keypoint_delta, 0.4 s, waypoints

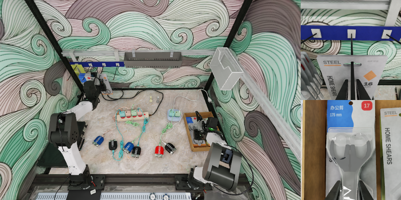R 316 844 389, -5 89 45, 100 3 5, 29. L -366 627 711, 0 11 99, 100 -1 0, 12. Camera 883, -1 77 64, 100 1 0

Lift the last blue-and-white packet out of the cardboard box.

R500500500506500501494500500 L500500491531497501469498501
